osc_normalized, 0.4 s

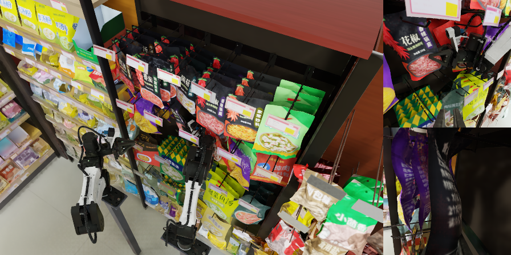R 437 43 1197, 32 94 10, 94 -33 11, 20. L 196 178 1243, 75 -66 -1, -66 -75 10, 9. Camera -302 -446 2273, 54 33 -77, 52 -85 0

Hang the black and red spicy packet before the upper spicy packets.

[0.006, -0.008, 0.001, -0.002, 0.004, -0.009, 0.94, 0.000, 0.000, 0.000, 0.000, 0.000, 0.000, 0.79]
